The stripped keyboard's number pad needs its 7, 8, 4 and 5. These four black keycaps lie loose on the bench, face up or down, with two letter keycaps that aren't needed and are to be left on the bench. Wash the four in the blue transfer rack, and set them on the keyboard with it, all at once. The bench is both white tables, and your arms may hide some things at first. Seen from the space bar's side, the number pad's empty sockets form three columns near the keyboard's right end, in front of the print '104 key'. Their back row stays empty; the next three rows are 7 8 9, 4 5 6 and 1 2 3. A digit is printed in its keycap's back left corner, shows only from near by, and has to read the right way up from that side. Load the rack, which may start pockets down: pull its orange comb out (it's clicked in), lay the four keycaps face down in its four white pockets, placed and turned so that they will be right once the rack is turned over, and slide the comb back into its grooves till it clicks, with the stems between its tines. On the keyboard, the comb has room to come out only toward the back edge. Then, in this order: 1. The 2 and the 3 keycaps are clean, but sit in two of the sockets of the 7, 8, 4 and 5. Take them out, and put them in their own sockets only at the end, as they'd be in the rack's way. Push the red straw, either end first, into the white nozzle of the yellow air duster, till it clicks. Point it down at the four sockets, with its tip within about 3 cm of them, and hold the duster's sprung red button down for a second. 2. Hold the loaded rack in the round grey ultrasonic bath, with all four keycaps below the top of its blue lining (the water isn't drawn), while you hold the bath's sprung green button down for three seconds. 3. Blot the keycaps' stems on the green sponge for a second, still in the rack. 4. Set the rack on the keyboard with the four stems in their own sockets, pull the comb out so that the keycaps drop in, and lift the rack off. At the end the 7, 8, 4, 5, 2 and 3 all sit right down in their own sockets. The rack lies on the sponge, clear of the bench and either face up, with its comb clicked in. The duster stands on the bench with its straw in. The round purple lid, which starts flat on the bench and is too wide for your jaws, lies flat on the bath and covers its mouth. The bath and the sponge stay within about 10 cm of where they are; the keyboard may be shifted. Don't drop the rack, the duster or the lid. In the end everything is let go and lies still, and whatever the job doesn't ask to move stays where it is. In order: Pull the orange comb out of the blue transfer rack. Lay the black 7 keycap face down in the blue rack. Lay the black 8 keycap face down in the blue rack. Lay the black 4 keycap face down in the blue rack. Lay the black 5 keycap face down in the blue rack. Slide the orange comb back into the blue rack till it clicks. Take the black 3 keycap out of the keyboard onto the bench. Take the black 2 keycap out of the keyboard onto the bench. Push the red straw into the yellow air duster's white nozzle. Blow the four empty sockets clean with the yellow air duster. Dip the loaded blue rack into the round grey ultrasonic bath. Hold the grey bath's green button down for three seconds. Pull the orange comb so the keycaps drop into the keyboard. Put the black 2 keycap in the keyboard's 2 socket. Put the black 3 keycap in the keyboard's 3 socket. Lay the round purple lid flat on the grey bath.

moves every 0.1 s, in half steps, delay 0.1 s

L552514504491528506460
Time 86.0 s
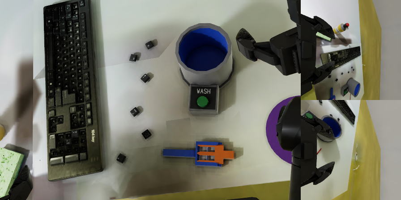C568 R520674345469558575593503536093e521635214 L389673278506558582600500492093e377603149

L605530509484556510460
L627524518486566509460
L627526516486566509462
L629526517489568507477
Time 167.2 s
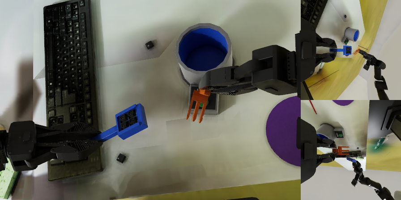C568 R489659306413549511450413494016e577581243 L437668288595530509521459411015e342616210

R465430508549502552490 L441426548484508475490e501500541
R466438504551506550490 L445424548484510475490
R464444502550510548490 L445422548484510475490
R462448503548516546490 L468454532491504486490
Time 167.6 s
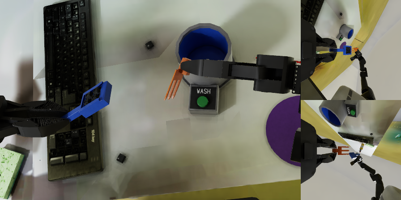C568 R481642312404500529486412454016e576587237 L425652296599511498505445417015e342615218

R460452503548518546490 L490486517
R461456507548522546490
R463460511548528546490
R461468507542526542490 L500496500
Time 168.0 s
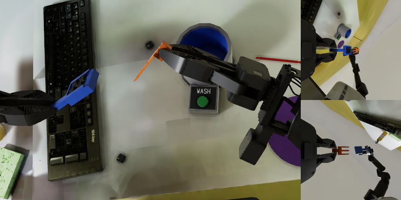C568 R474632314415461536501430428016e568603234 L424651297599510498505444417015e342614220

R456476504537522537490
R448498496521512522490
R437520486508506508490
R460516489
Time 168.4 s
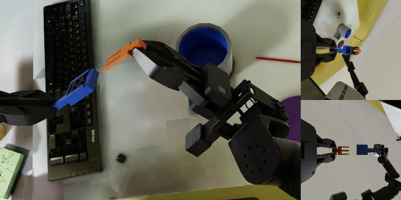C568 R464631313427441536504445417016e553620233 L424651297599510498504444417015e342614220

R478508495
R496504501
hold
hold
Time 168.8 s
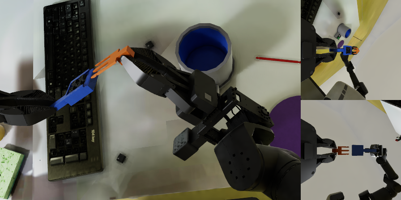C568 R461632312428441536504445417016e549622233 L424651297599510498504444417015e342614220

hold
R491504498500498498490
R483508498
R481508496
R483508496
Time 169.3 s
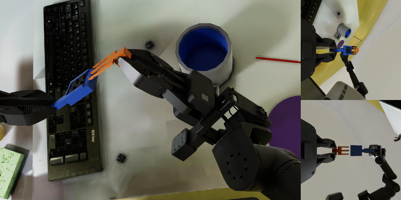C568 R459633311427442535504444417016e548623233 L424651297599510498504444417015e342614220

R488508494
R495508495
R495506495
R490506494
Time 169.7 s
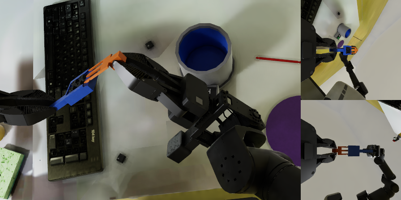C568 R457635311427442535504445417016e546624233 L424651297599510498504444417015e342614220

R488506493
R487506495
R493504497
hold
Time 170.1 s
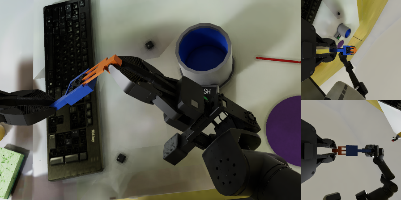C568 R455635310427441535504444417016e545625233 L424651297599510498504444417015e342614220

hold
hold
R489506496
R477512491
R471514488
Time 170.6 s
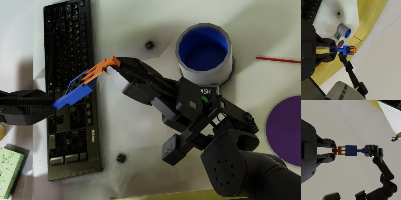C568 R453636309427441535504445417016e544626233 L424651297599510498504444417015e342614220

R473514490499500502490
R480510492
R484506493
R488506494
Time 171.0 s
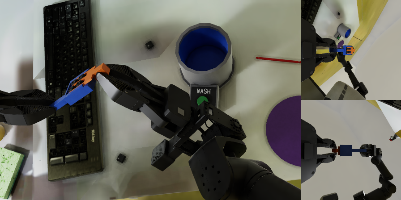C568 R449638307428441536504445417016e540628232 L424651297599510498504444417015e342614220

R487506495
R488506494
R489506496
R489506496
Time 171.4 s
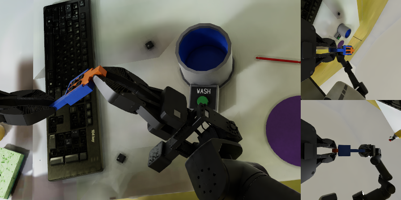C568 R447639307428441536504444417016e539629232 L424651298599511499505444417015e342614220

R490502494
R492502494 L504496499
R492502494 L504496499
R492500494 L504496499
R493500496 L504496499
R493502496 L504496499
R492502494 L504496499
R492502494 L504496499
R492500494 L504496499
R493500496 L504496499
R493502496 L504496499
R492502494 L504496499
R492500494 L504496499501500498526
R493500496 L504496499501500498526
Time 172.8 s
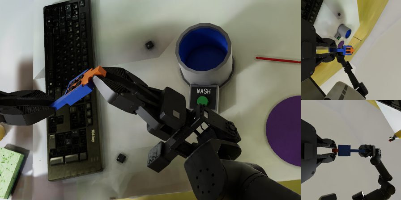C568 R447639307428441536504444417016e538629232 L424651297599510499504444417017e342614220

R495500495 L502500500500500500522
L498504500500500502509
L498504500
L497504503
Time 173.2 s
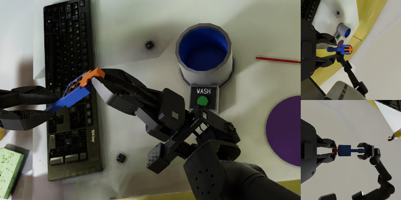C568 R446640307427441536504444417016e538629232 L424650297600509498504445417039e341614220

L497504503
L497504503
R501502498496498499490 L474502502
R503504497489496496490 L451500503
R517514494469490489490 L438500506
R528522489451484485490 L440498506
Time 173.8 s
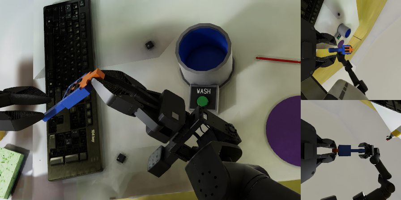C568 R448642306423452541505430428016e548622231 L416650297600509497503445417040e340613220

R537524483442480481490 L462500505
R534524480437478478490 L484502504
R536524479435480478490 L496502501
R537526483433484478490 L496502501
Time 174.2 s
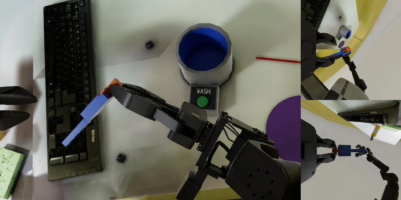C568 R455650302411487545500404471016e566606232 L413649297599510498504445417040e339611220

R538528487435490478490 L496502501
R540530489435494478490 L496502501
R538536487433500478490 L497502503
R539540489435506476490
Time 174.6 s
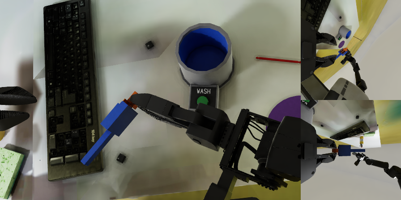C568 R463659298412524540484404522016e575591234 L413650297599510498504445417040e339611220

R538546487435512476490
R538550487436516474490
R538554485438520473490
R536556486440524473490
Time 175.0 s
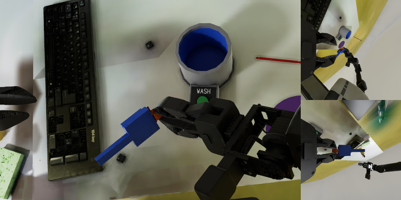C568 R470670295423555532474427563016e578586234 L413650298599510498504445417040e339611220

R536560486442530472490
R532560486446534471490
R529564483450536469490
R525566486452538468490
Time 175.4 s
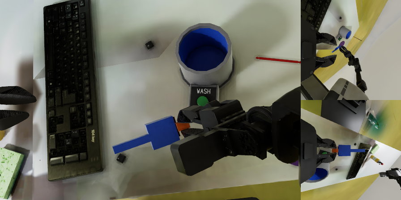C568 R480686291447583520482466592016e575591236 L413650298599510498504445417040e339611220

R522566487454538470490e447592518
R522568489456538469490e432594526
R511570495471526482490
R501572504488512493490
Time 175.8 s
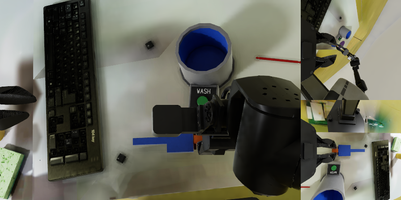C568 R484703288469595503503498600016e565606240 L413650298599510498504445417040e339611220

R508552500495506495490
R504524501
R501506504500500500521
R502504501500500500521
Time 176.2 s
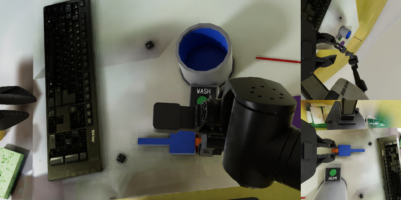C568 R485707288470595502504500600017e562609241 L413650298599510498504445417040e339611220

R502502501500500500518
R502502501500500498508
R502500501
hold
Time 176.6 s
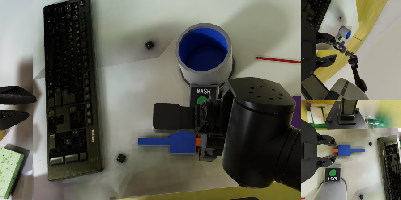C568 R485708288470595501504500600036e562609241 L413650298599510498504445417040e339611220

hold
hold
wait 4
L496532493512502526479
L491564488526504551479
